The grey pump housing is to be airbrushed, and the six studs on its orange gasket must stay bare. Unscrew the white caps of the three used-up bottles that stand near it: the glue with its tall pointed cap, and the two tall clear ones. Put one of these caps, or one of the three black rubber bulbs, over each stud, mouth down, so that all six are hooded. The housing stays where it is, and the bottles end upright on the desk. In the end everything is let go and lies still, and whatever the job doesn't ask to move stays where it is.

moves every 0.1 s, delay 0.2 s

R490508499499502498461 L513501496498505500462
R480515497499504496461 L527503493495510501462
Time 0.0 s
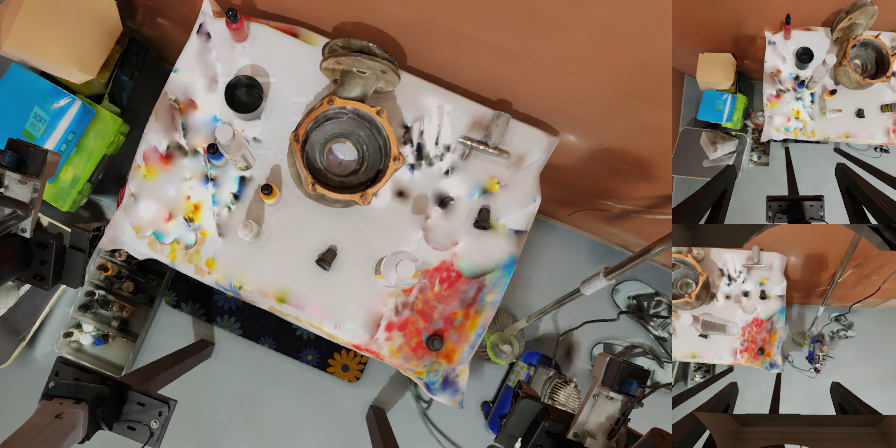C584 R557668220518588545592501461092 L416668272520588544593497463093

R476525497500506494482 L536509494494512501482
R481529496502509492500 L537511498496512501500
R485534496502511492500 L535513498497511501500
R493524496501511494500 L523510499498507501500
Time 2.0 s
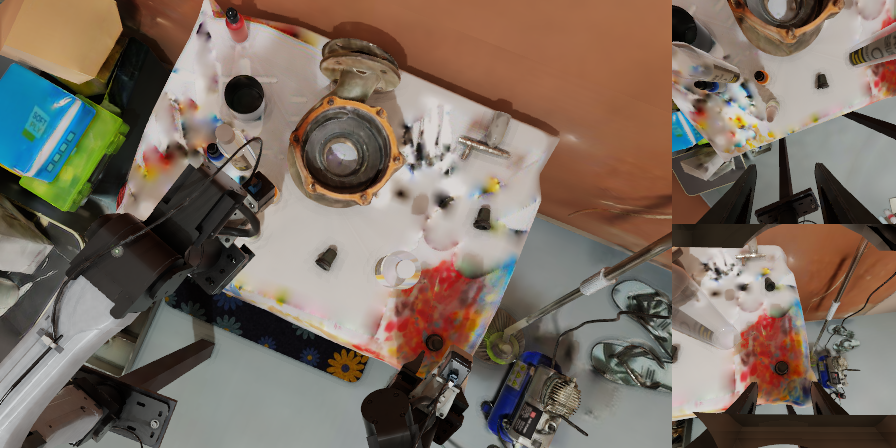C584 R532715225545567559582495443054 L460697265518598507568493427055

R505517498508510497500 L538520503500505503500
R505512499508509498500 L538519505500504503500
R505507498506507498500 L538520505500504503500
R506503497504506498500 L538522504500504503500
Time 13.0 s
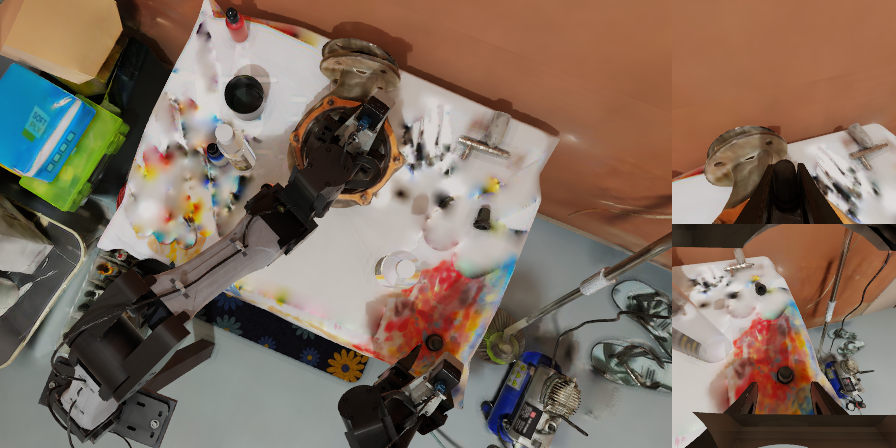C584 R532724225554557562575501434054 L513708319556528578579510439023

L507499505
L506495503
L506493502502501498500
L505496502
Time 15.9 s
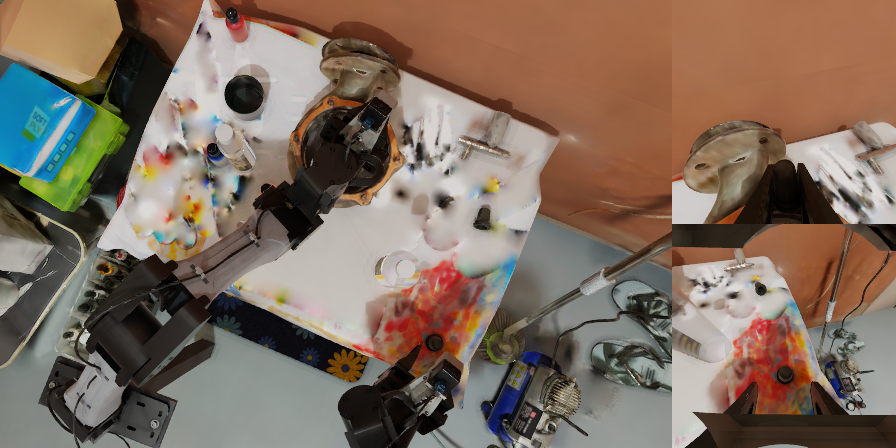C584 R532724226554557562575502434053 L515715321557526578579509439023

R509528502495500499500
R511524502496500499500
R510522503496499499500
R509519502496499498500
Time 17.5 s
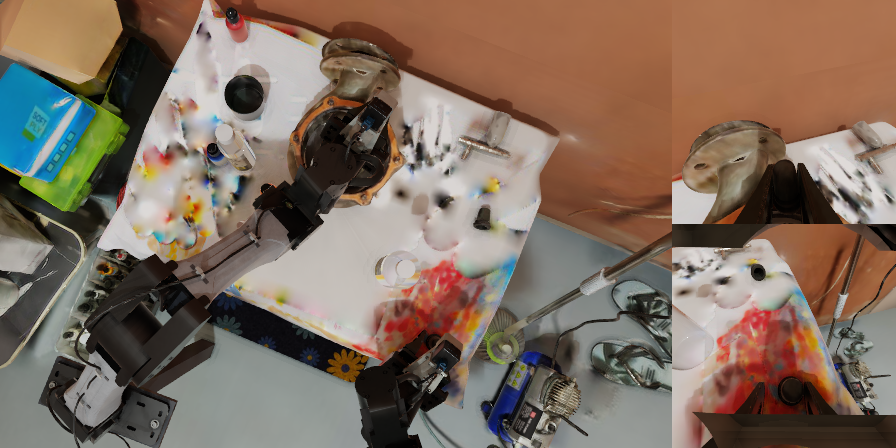C584 R535738230553557563576502435040 L515715321557526578579509439023

R501500499500500500494
R500500500500500500494
R500500500500500500494
R500499501500500500494
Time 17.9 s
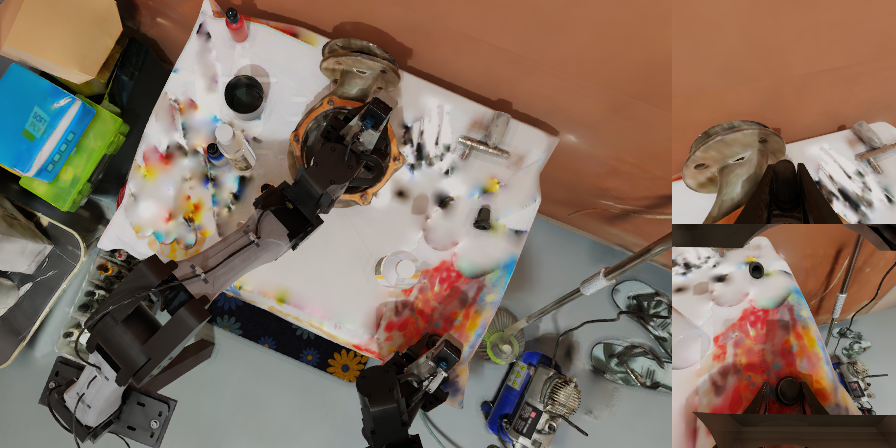C584 R536739230553558562576501435031 L515715321557526578579509439023

R500499500500500500494
R500499500500500500494
R500499501501500500494
R500499501501500500494
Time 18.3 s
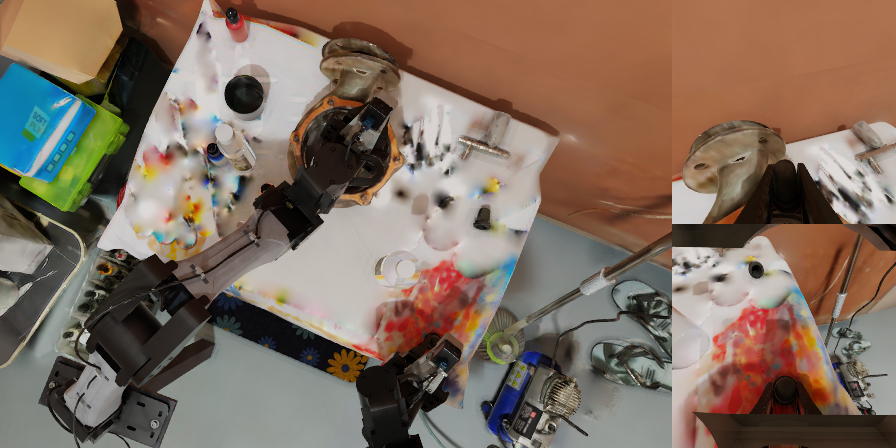C584 R536739230553558562576501435023 L515715321557526578579509439023

R500499500500500500495
R500499500500500500507
L499500500500500500514
L499500500500500500514
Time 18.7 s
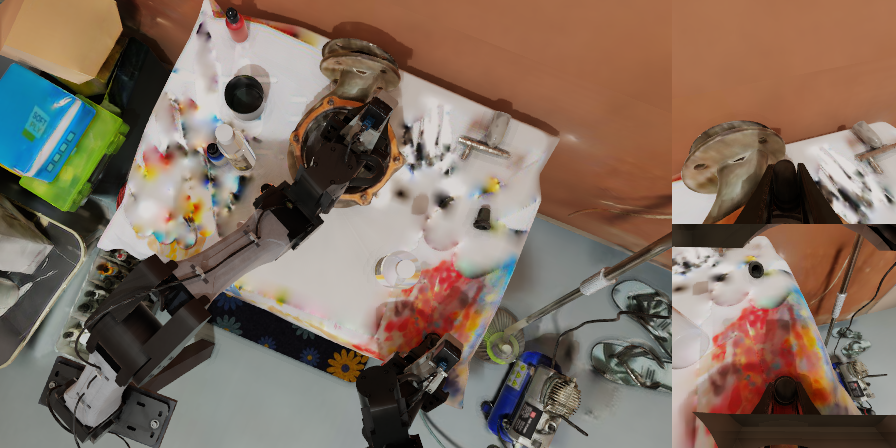C584 R536739230553558562576500435021 L515715321557526578579509439023

L499499500500500499508
L499496500
L499496500
L499496500
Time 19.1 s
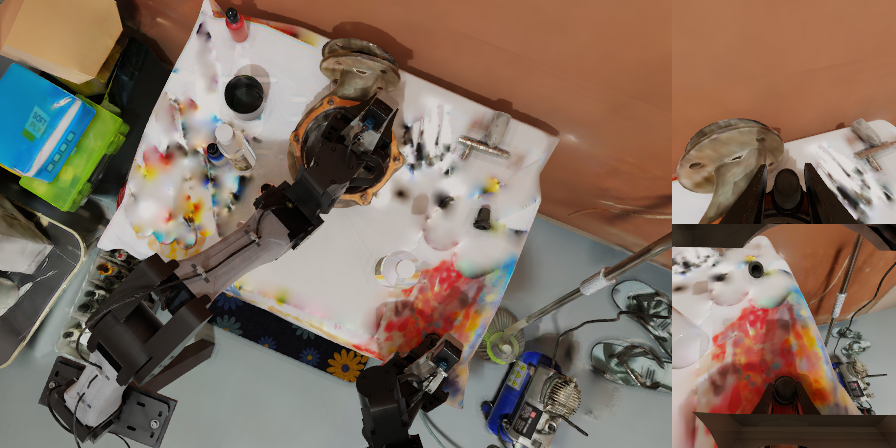C584 R536739230553558562576500435021 L516716321558527577578509438036

R496487498 L496485495
R493474494501499500500 L494473490
R485453500504496501500 L480461479495500504514
R478435511507493503500 L467444471491501506514
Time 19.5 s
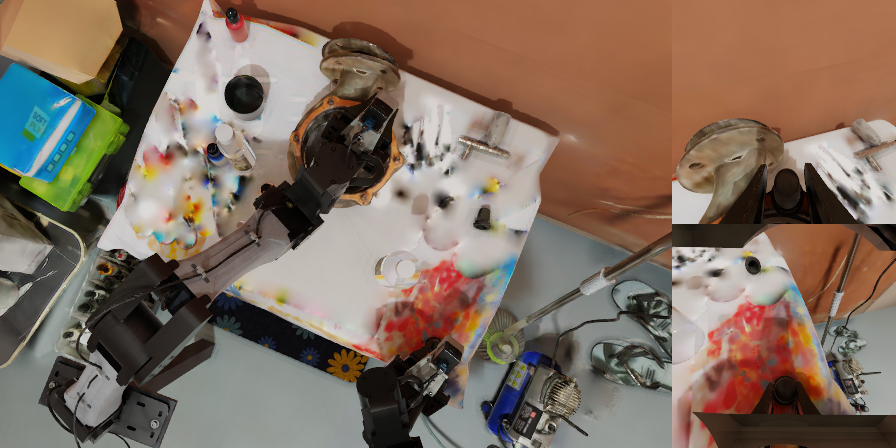C584 R536739227554560559576497435021 L515716320558528577578509438036

R474435519509492504500 L464434471493501503507
R473443521508491504500 L467436474496502500500
R473454518504490503500 L465455476494501502500
R479468513502493502500 L473477484494500502500
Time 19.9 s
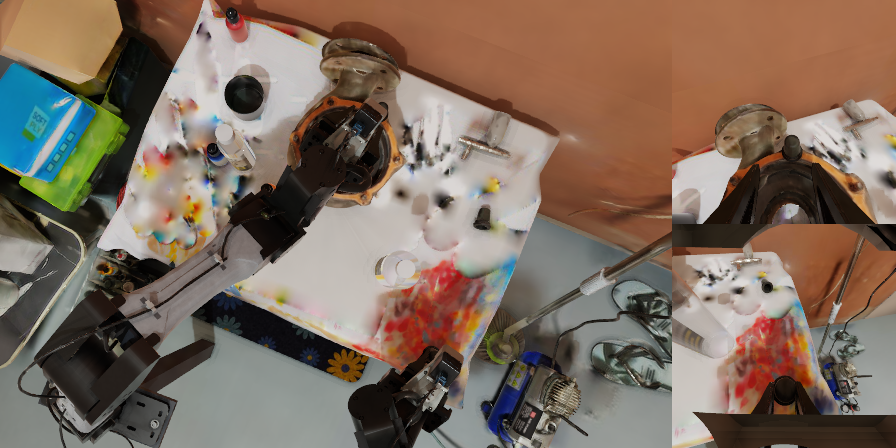C584 R531722227549560563580498440021 L507706311555543572576511436049

R477468517503492503500 L473479484495500501500
R474467519502491503500 L469478480493500502500
R469462523501489503500 L463472476493500502500
R475472518501491502500 L473468484497499498500
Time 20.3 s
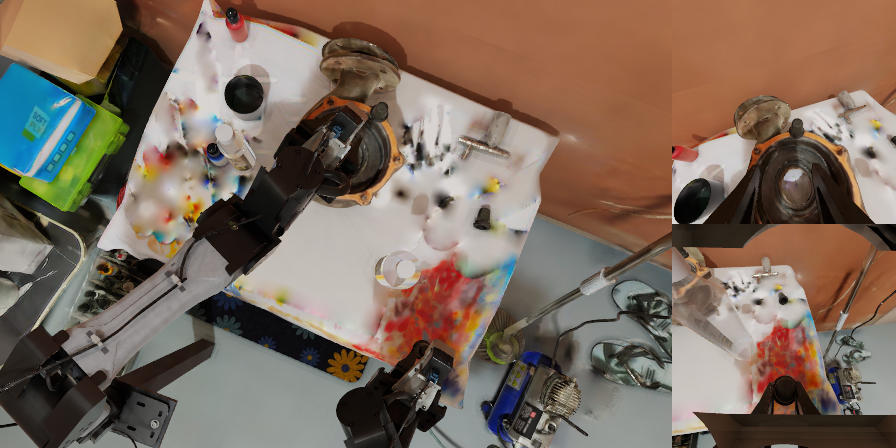C584 R527713230544560566583499445021 L499701306553551568575510434049

R474475521501491502500 L473469483497499498500
R473476523499491501500 L469478479494499501500
R468470528499489502500 L463477476493498502500
R474476522500491502500 L472475483497498499500
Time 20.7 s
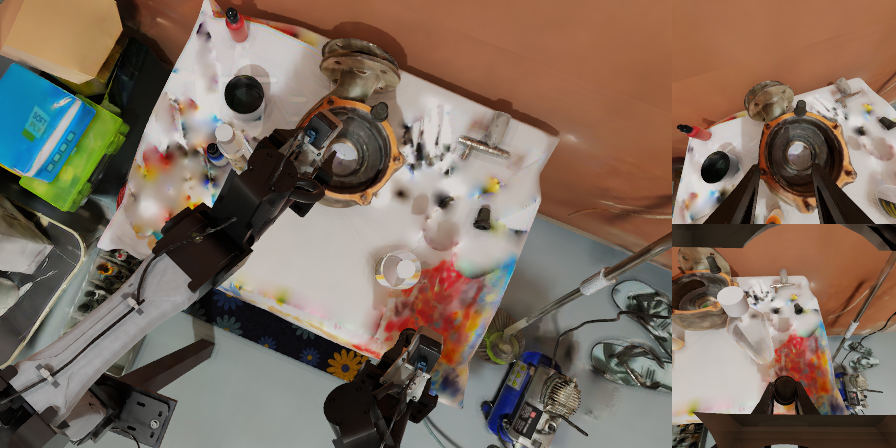C584 R520703236537561570588501452021 L489696300549561562574508433049

R473479524500491502500 L473475483498498498500
R471481527499491502500 L468480479496498500500
R467477533499489503500 L462480475494497501500
R474482525500491502500 L472479482497497499500
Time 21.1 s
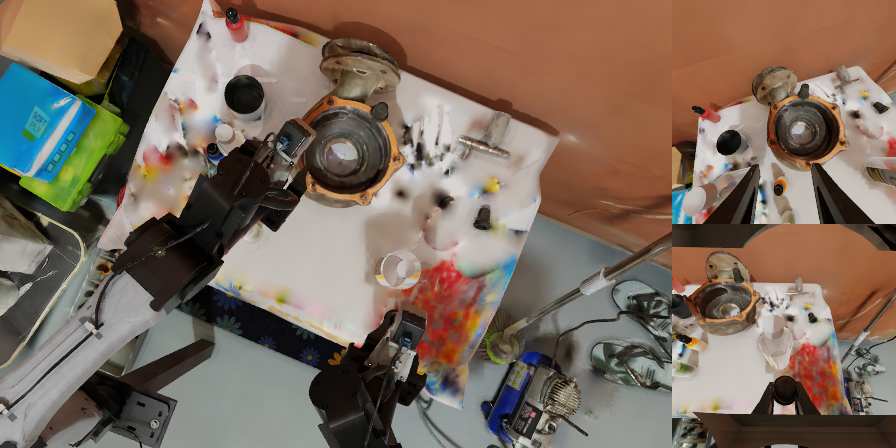C584 R514696243532562572591502458021 L480692294546567558575506434049

R474484527500491502500 L473479482498497498500
R474486531500491502500 L469482480496497499500
R471484538499490503500 L463479476496496500500
R477488528499492502500 L473479482499497498500
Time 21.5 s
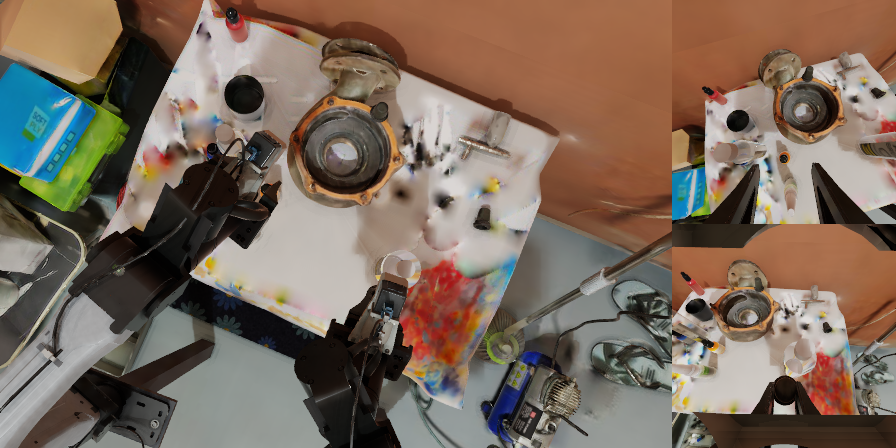C584 R507690252525563573594504465021 L470688287542573554576504435049

R478490530500492502500 L474479482499497498500
R480492535500492502500 L469483479497496499500
R478492543500491502500 L464481476497495499500
R483494533500492502500 L475479483501496497500
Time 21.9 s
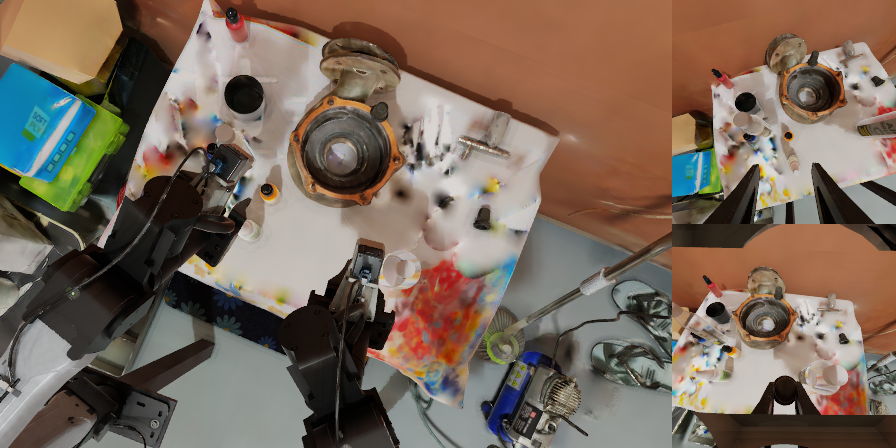C584 R500687261518564575596505472021 L461685281538577551578503437049

R484495534501492503500 L475480482501496497500
R484495539502491503500 L470485478499495498500
R482496547502490503500 L464484475498494499500
R484500535501492502500 L474485481500495498500
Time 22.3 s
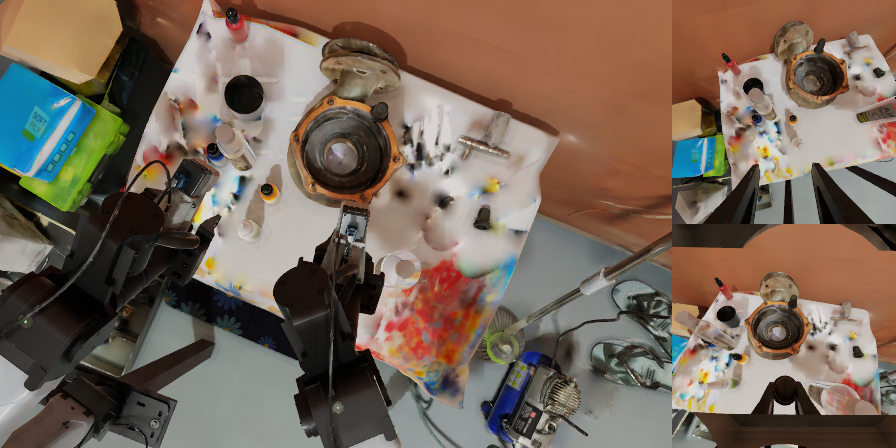C584 R496686271512565575598506479021 L451681275536579549580501440049

R485502536501491502500 L477488482501495498500
R487501540503490503500 L476491481500495498500
R487503548503490503500 L471492477500494498500
R489505535502491502500 L478494482501495498500
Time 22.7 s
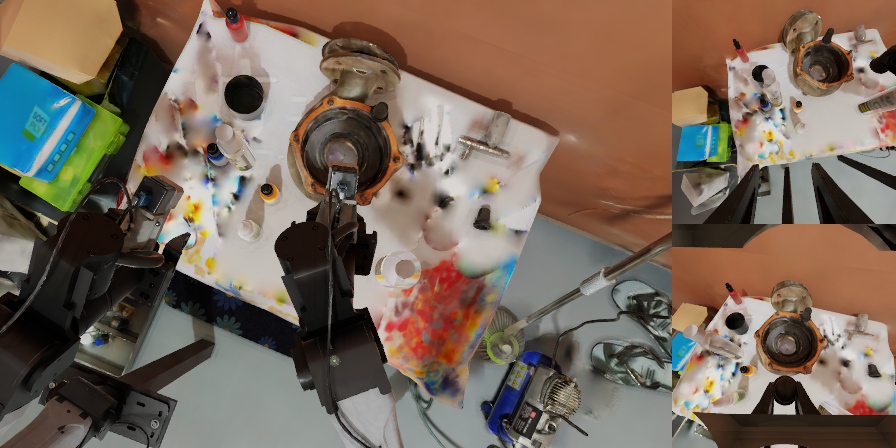C584 R494687281507566575599507485021 L444678270533581549583500444049

R488508535502490502500 L483500484500497499500
R490508539503489502500 L486506484499497499500
R491510547504488503500 L484508482499497500500
R492511534503490502500 L488505485
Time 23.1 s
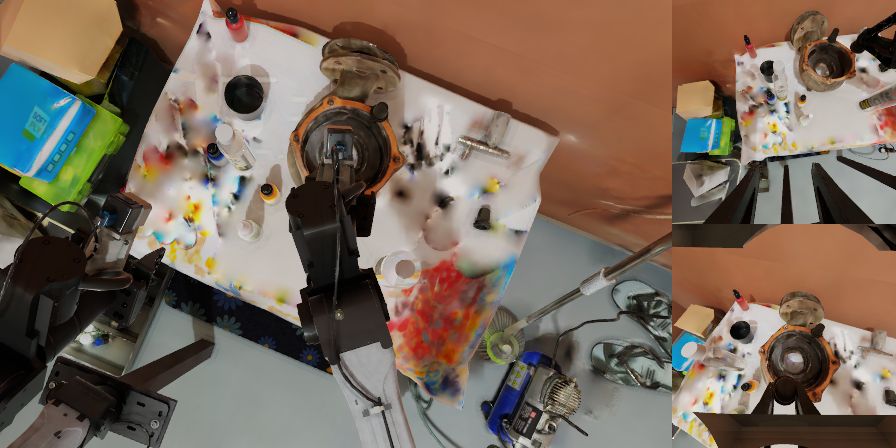C584 R492689294499564577599509493021 L437676264532580551585500448049

R492513529503490502500 L491502491
R492510528504490502500 L494503495
R493509530504490502500 L495504495
R495512526503491501500 L495504495
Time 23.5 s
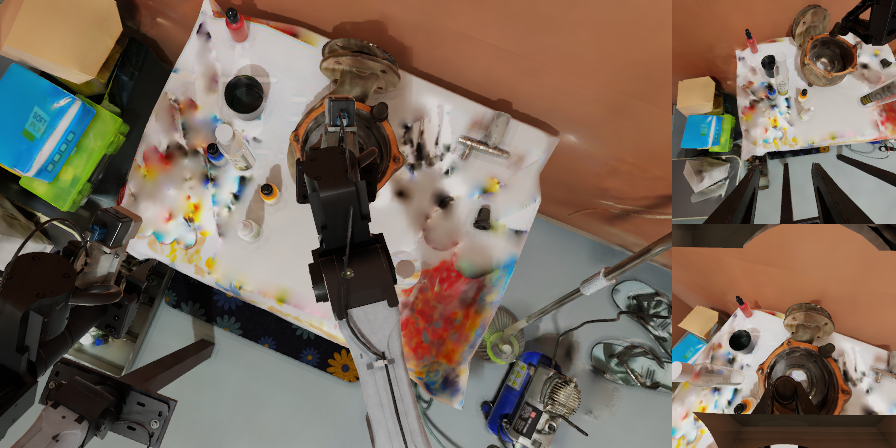C584 R492693303494562578599510500021 L434676261531580552586500448049

R494510521502493501500 L495504495
R494507517503493501500 L496502497
R494505515503494501500 L497500498
R496506514503495501500 L498500499
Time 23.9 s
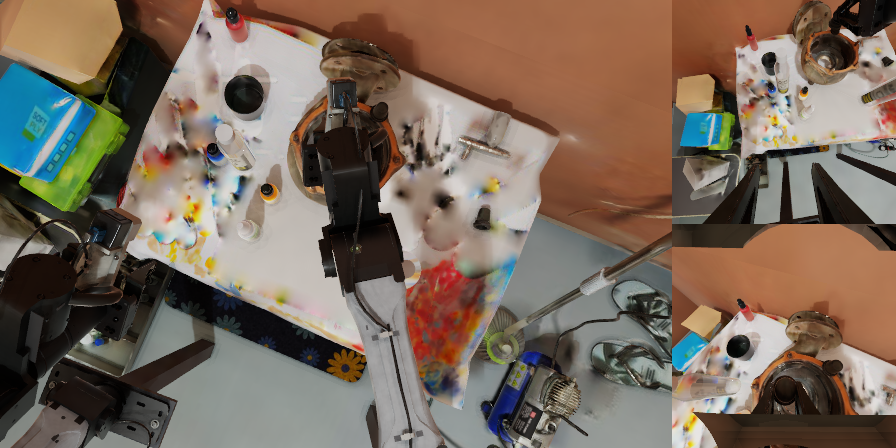C584 R492696310488560579599511507021 L434677261531580551586499449049

R496508514502495501500
R496509514502495501500
R496508514503495501500
R496506512503496502500
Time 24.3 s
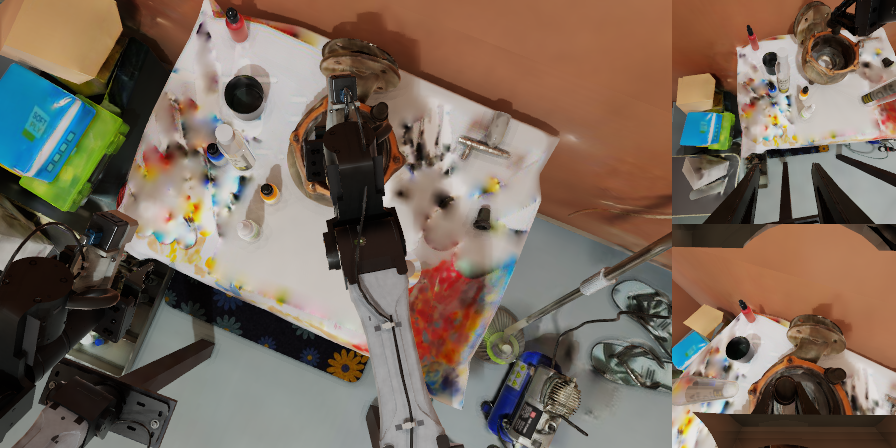C584 R492698312485559579599511511021 L433677260531580551586499449049

R495505510502497502500
R495505507501497501500
R495506507
R495505507
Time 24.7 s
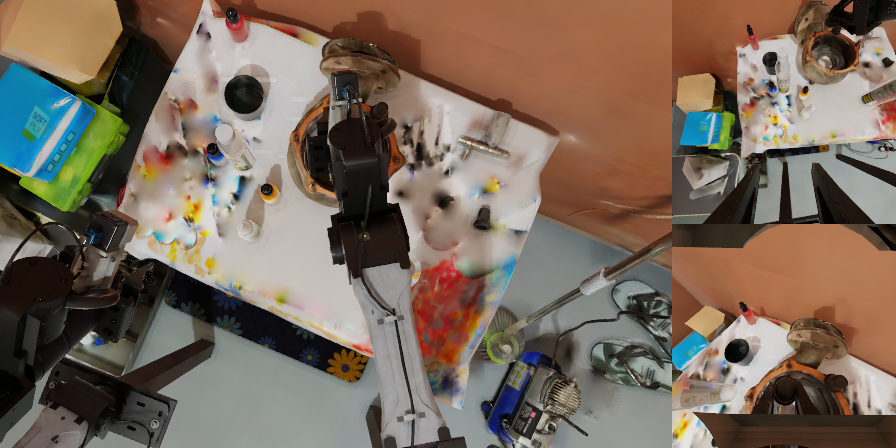C584 R493698314483557580599511513021 L433677260531580551586499449049

R495505507
R496504505
R498500504
R499497502
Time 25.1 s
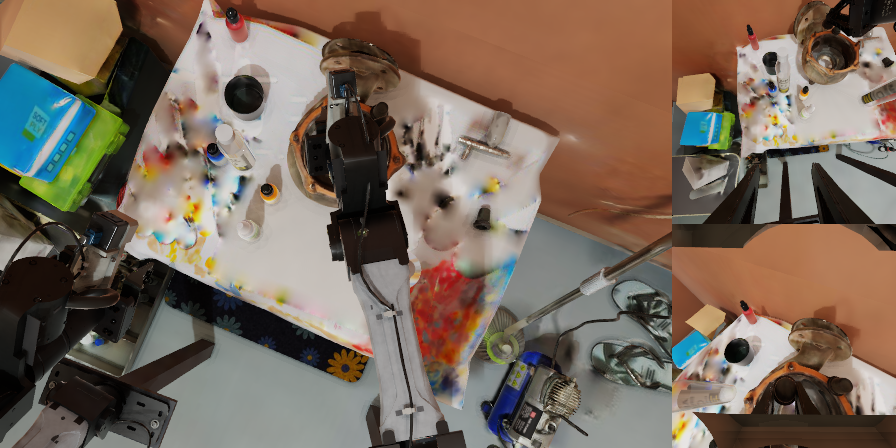C584 R492700314482557580598511514021 L433677260531580551586499449049

R499496502
hold
hold
hold
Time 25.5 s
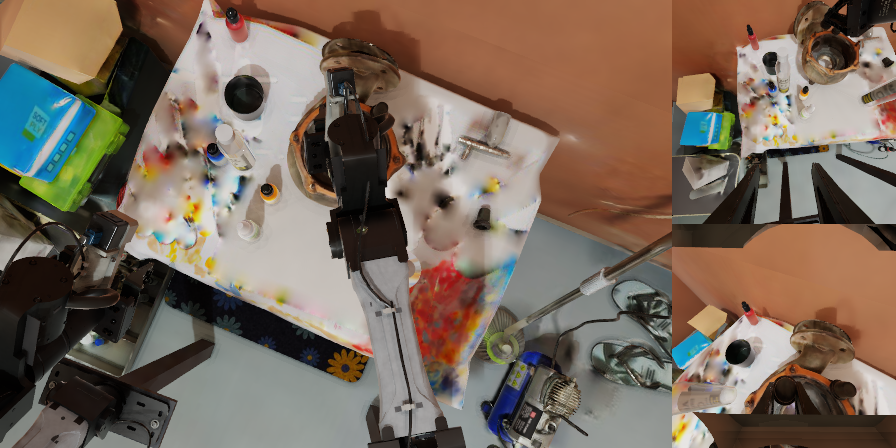C584 R491700315481557580598512515021 L433677260531580551586499449049

R500502499
R501502499
R500502499
R501502499
R501502499
R500502499
R500502499
hold
R500502499
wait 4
R501505508497500500500
R502507518495500499500
R502510523494500499500
R502510522495499499500
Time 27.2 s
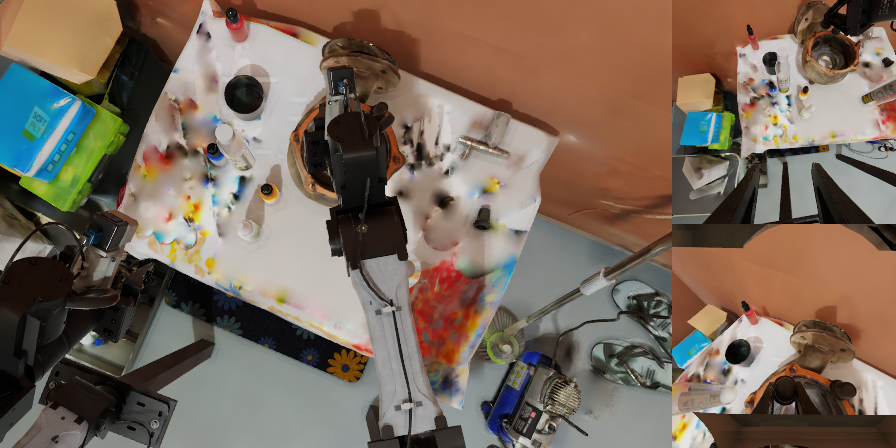C584 R491701316481559579598512515021 L433677260531580551586499449049

R501506515
R500503510499499500500
R499500504
R499499503
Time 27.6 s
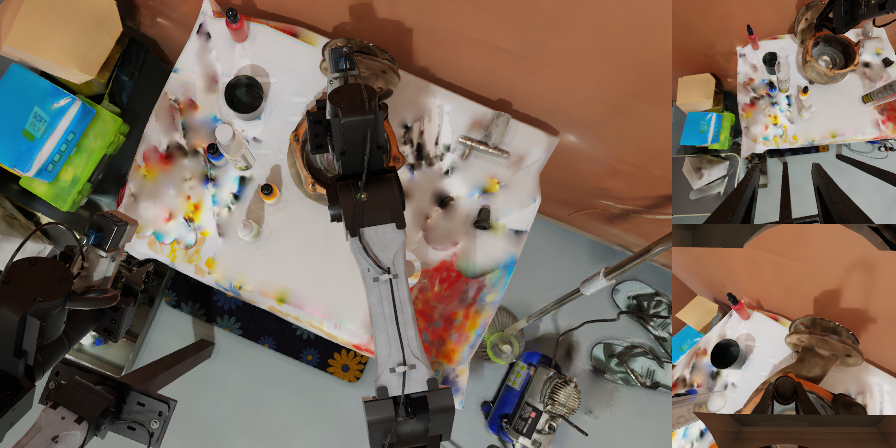C584 R492707322482565574598511514021 L433677260531580551586499449049

R499499502
R499501502
R499504502
R499507501
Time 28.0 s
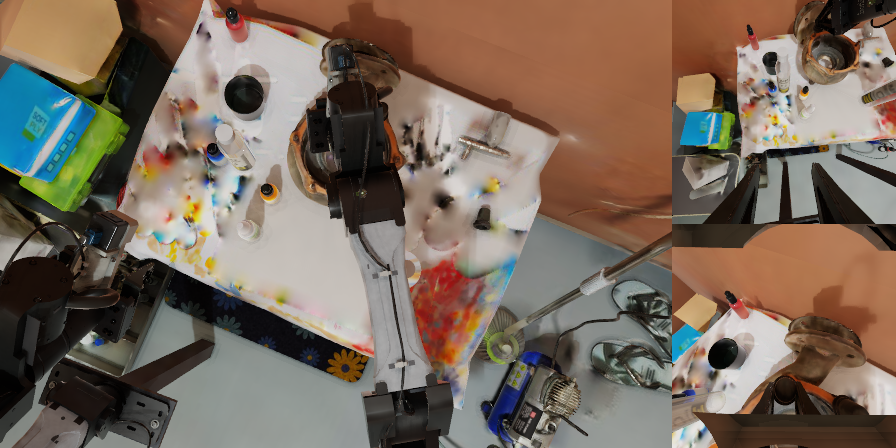C584 R492708322483566573598511514021 L433677260531580551586499449049

R499511500
R499512499
R499513499
R500513499
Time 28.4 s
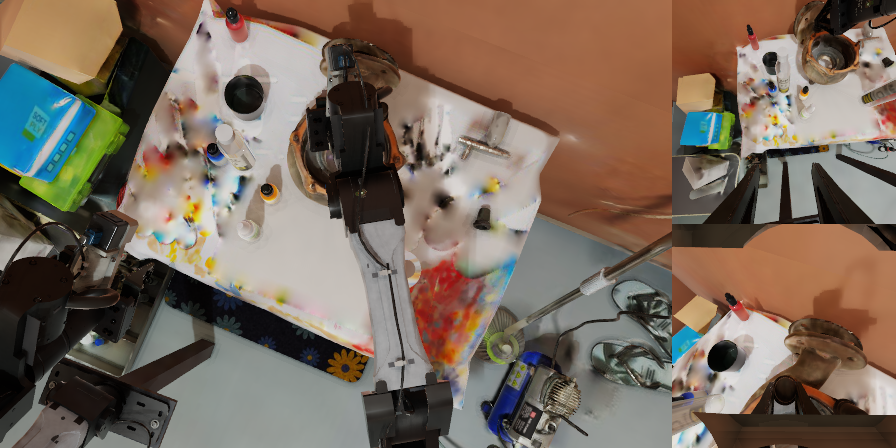C584 R492709323482565574598511514021 L433677260531580551586499449049

R499509499
R499508499
R499509500
R499509500
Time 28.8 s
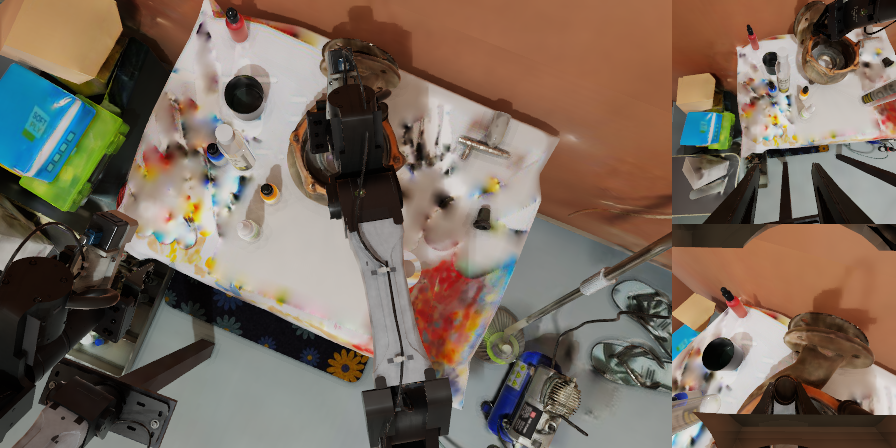C584 R492712323482565574598511514021 L433677260531580551586499449049

R499506500
R499505500
R499505500
R499505500
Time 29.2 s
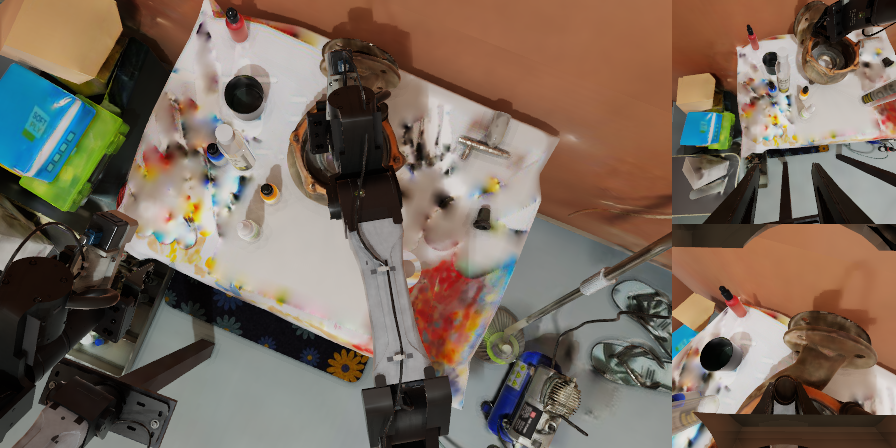C584 R492713323482565574598511514021 L433677260531580551586499449049

R499505500
R499505500
R500505499
R500504499
R500502499
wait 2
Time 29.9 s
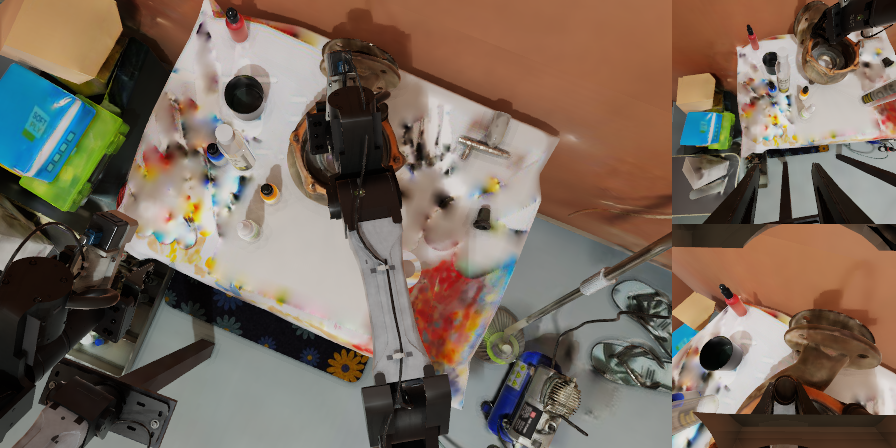C584 R492714323482565574598511514021 L433677260531580551586499449049

R500501500500500500514
R500501500500500500514
R500500500500500500508
hold
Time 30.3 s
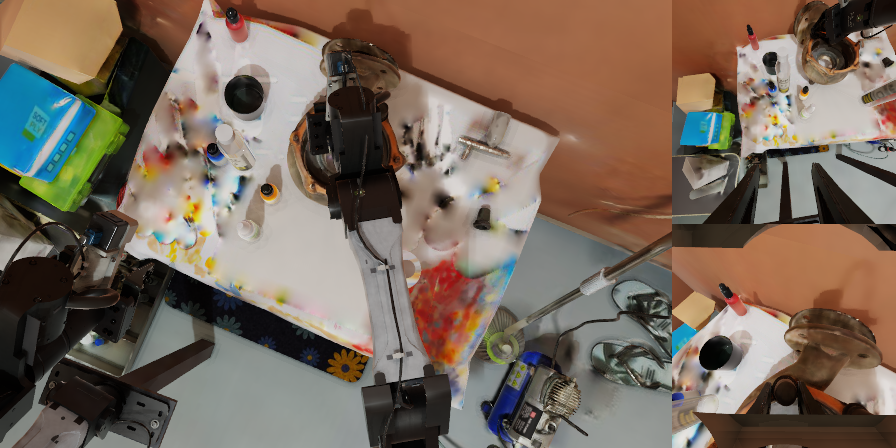C584 R492714323482565574598511514031 L433677260531580551586499449049

hold
R500498501
R503486497
R505473492
R515467484497502499519
R525458480496503499519
R531445480499505499509
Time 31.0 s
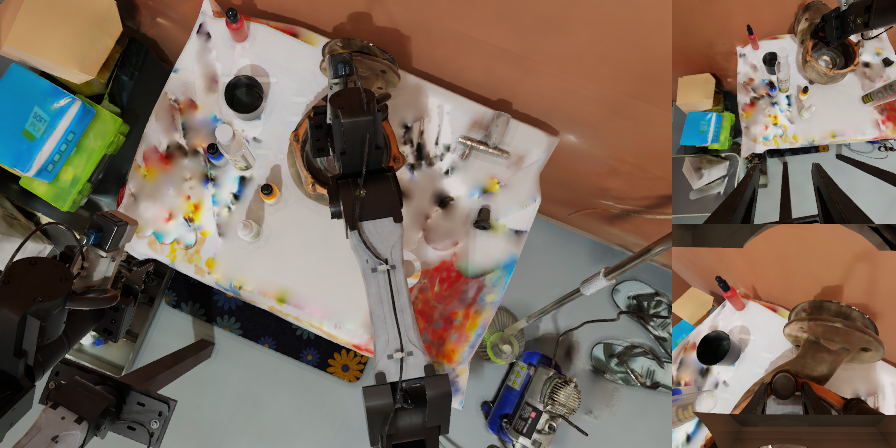C584 R493717321482569570598511514040 L433677260531580551586499449049

R533443482501505499500
R534445481501506498500
R535453479500506498500
R526460485502505498500
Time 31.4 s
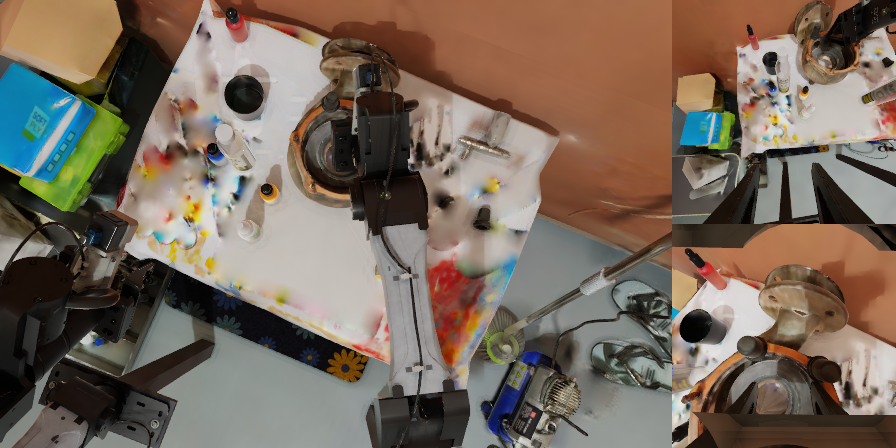C584 R503715313487578561599511507053 L433677260531580551586499450049

R527468484500505498500
R530476478496506497500
R535479474495507497500
R529476482499506497500
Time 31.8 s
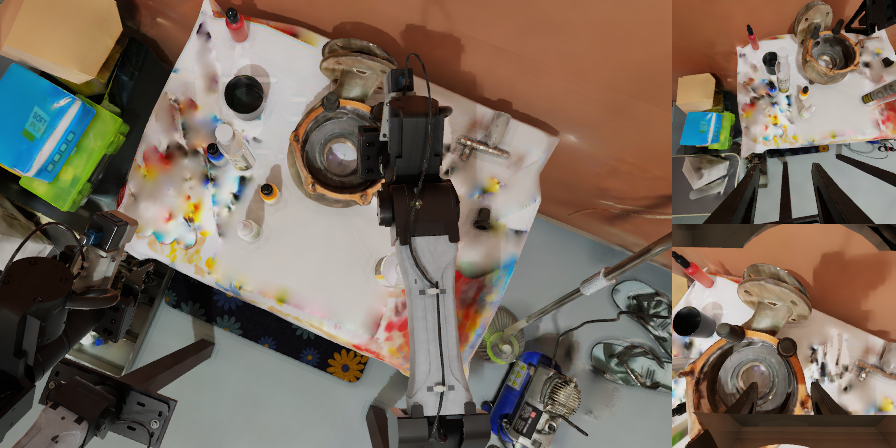C584 R512710309490580559599510502053 L433677260531580551586499450049

R530475481499506497500
R531477477497507497500
R536481474495508497500
R530479481498506496500
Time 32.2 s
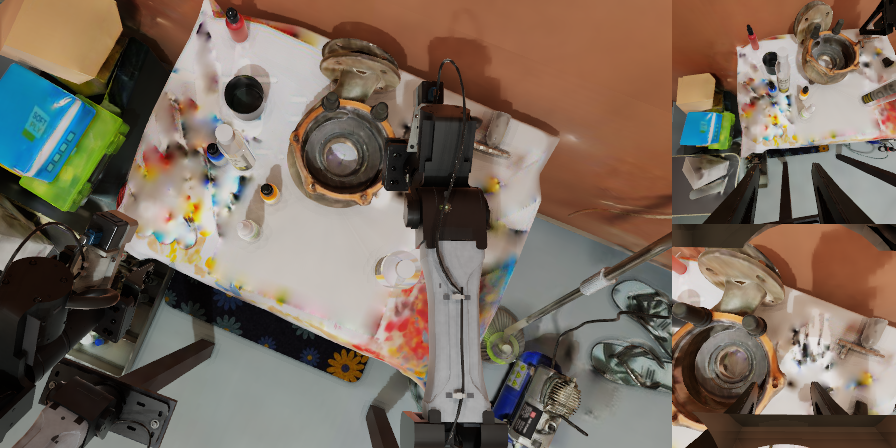C584 R521712303494586551599510495053 L433677260531580551586499450049

R530481481497506496500
R531484478496506496500
R535485476495508497500
R529483482498506497500
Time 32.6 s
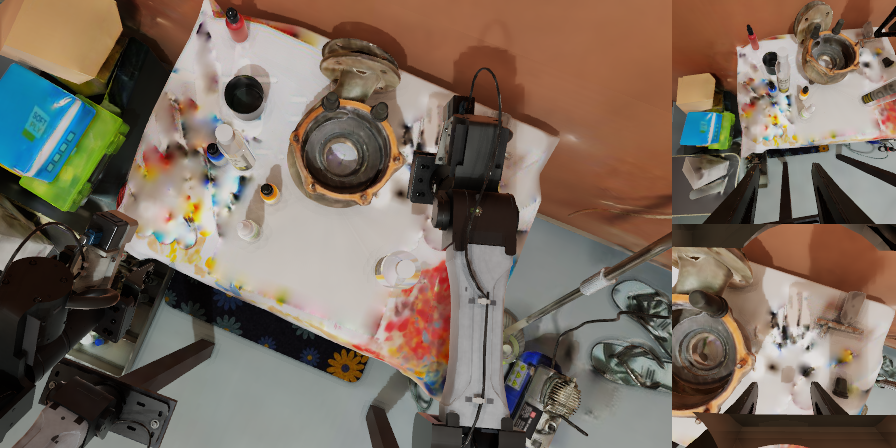C584 R532714295498591541599508487053 L433677260531580551586499450049

R529488482497506497500
R528493480495506497500
R532499476493507497500
R527497482495506497500
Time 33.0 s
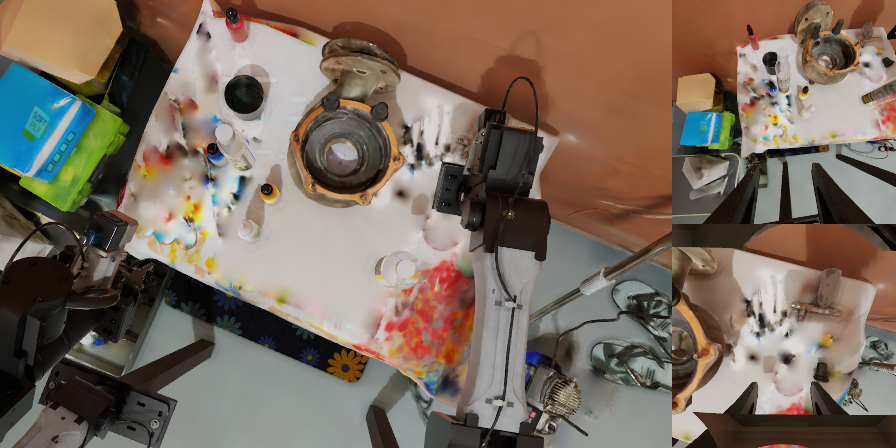C584 R542716289501594534598507479053 L433677260531580551586499450049

R523504485495505497500
R517509488494504497500
R514514488493503498500
R514516488493503498500
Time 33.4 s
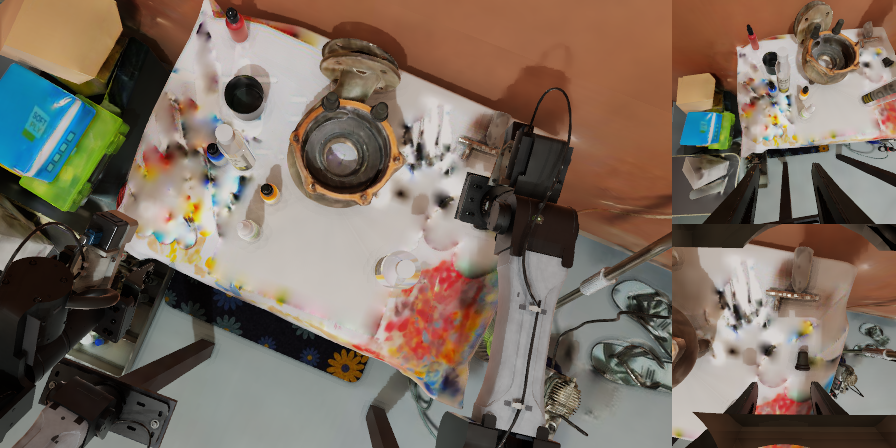C584 R550718285503596529596505472053 L433677260531580551586499450049

R512514490494502498500
R509512491494502498500
R506511493495501498500
R505511494495501498500
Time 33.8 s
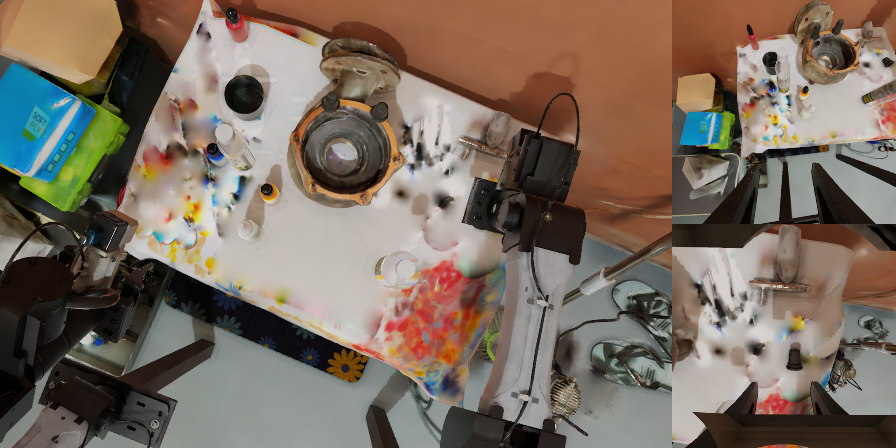C584 R554722282504597524595504470053 L433677260531580551586499450049

R505509495496500498500
R505508495496500498500
R505508495496501498500
R505506496496501498500
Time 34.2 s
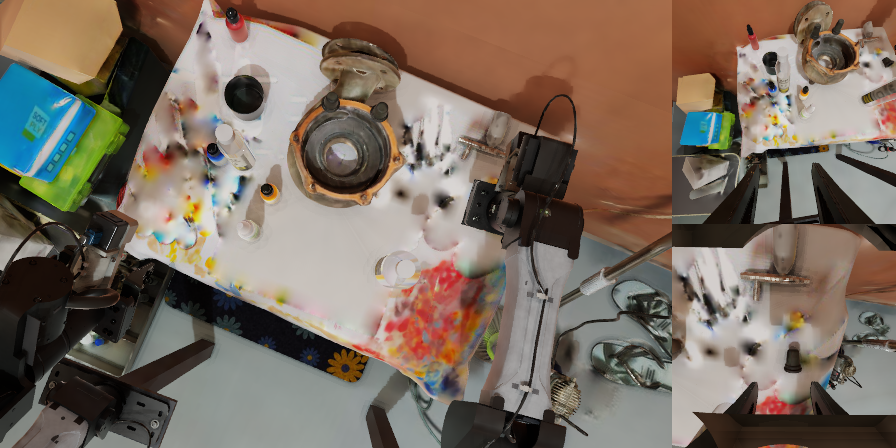C584 R554726282503598521595503469053 L433677260531580551586499450050

R505503496497501498500
R505499498
R505495499
R505494499
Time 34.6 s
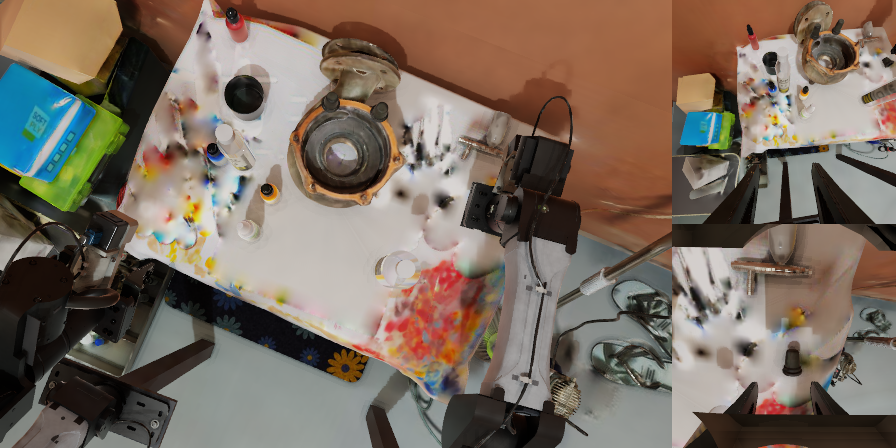C584 R555730281503598517595503469053 L433677260531580551586499450050

R504494499
R504494500
R503494501
R502495501
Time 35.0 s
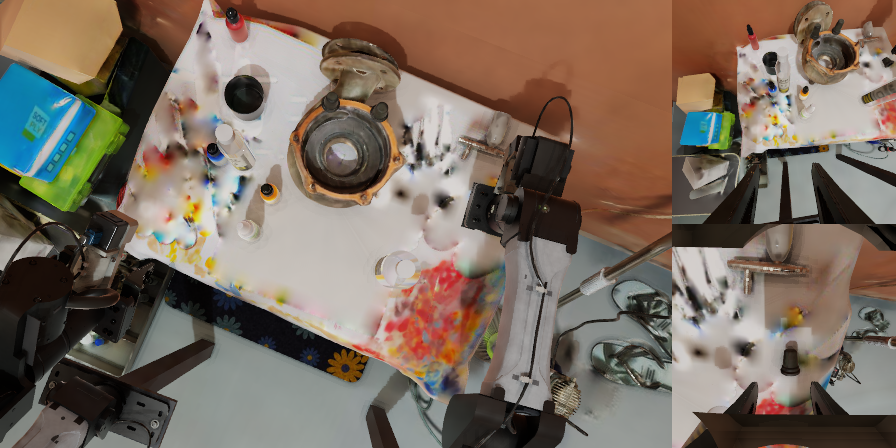C584 R555730280504598517595502469053 L433677260531580551586499450050

R501496501
R500497501
R500497501
hold
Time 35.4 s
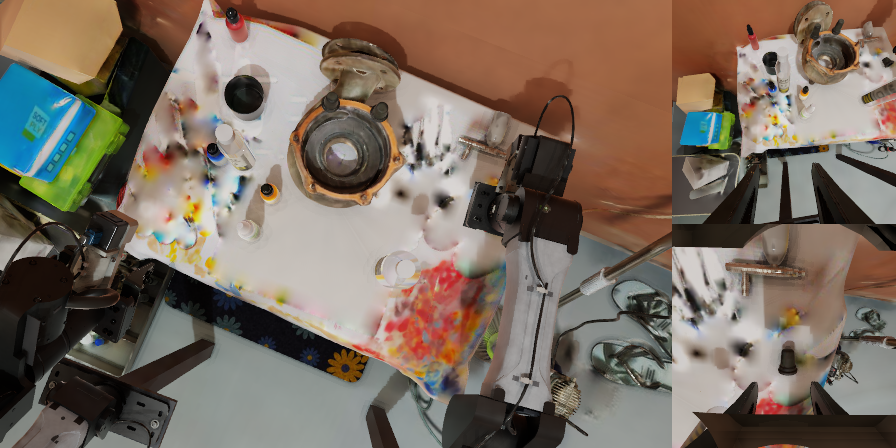C584 R556729280505598517595500469053 L433677260531580551586499450050

hold
R501508499
R502517497
R502526495
R500528493498499501500
R499524496
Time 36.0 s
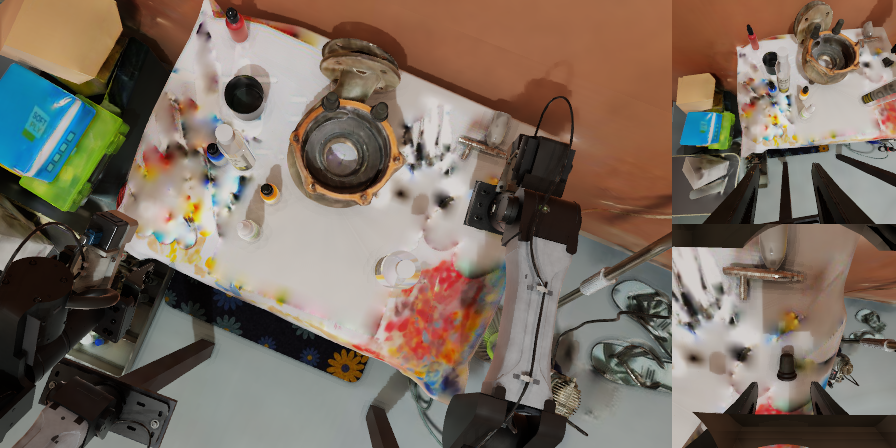C584 R557730281506598518595500469053 L433677260531580551586499450050

R498523496
R497522496
R497523496
R497522495
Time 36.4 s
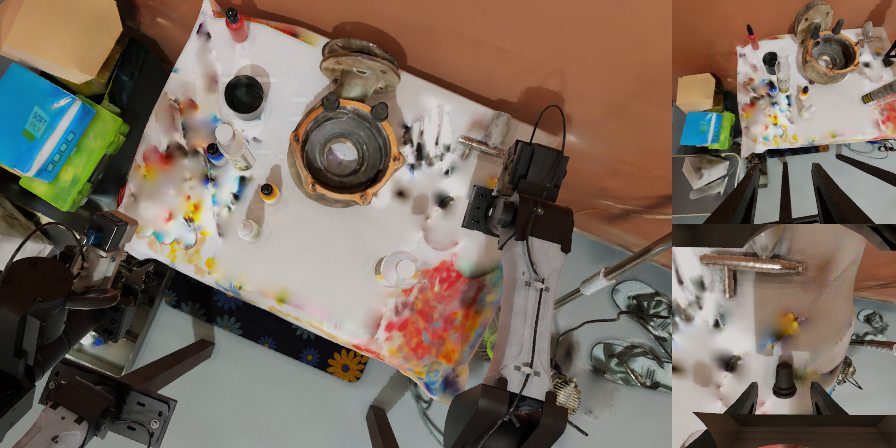C584 R557737281506598519595500468053 L433677260531580551586499450050

R497523494497498501500
R497521493497499501495
R497519493496499501495
R497517493496499501494
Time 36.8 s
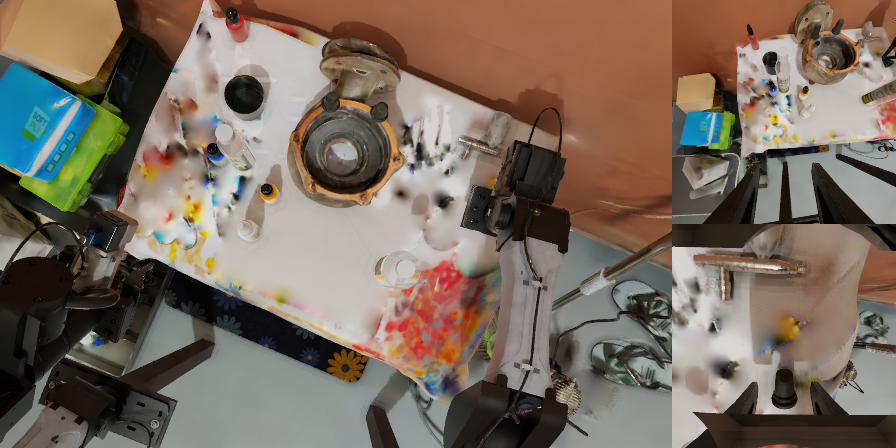C584 R558740282506598520595500468052 L433677260531580551586499450050

R497515494497499501494
R497514494497499501494
R497514494497499501494
R497512495497499501494
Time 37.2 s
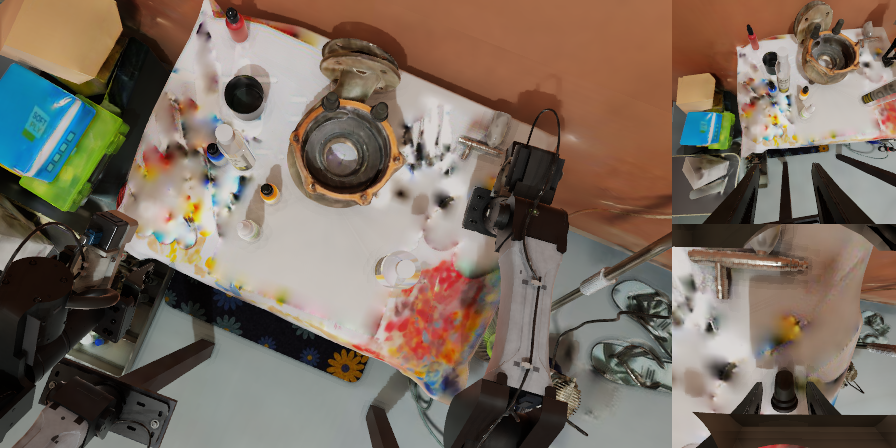C584 R557741281506598520595500469043 L433677260531580551586499450050

R498509497498499501494
R498505499499499500494
R499501500500499500494
R499499501500500500494
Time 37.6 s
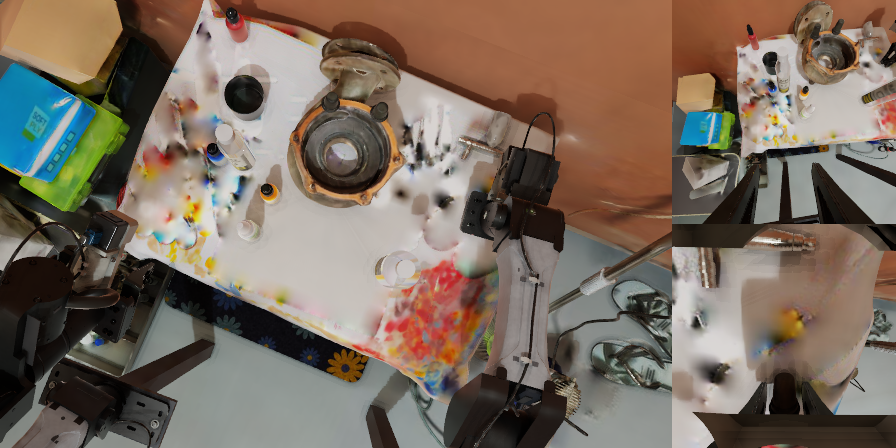C584 R557744280505598517595500469034 L433677260531580551586499450050

R499499500500500500494
R499499501500500500494
R499499500500500500494
R499499500500500500494
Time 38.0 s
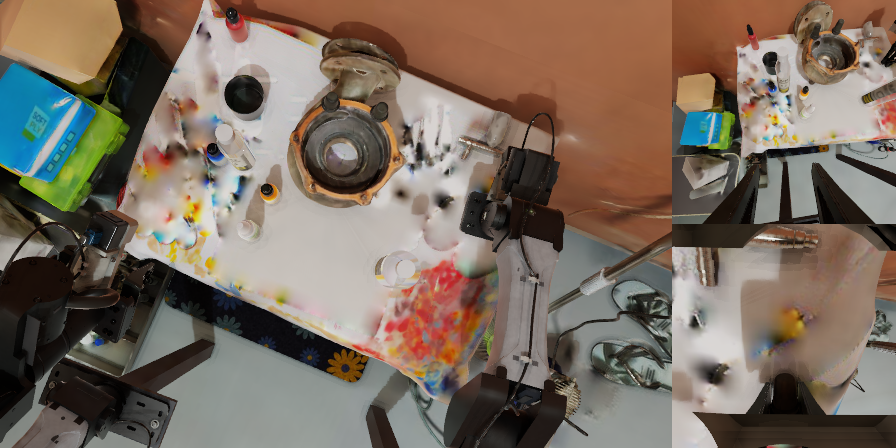C584 R557744280505598517595500469027 L433677260531580551586499450050

R499499500500500500495
R499499500500500500507
R499487500502500499500
R499475499503500497500
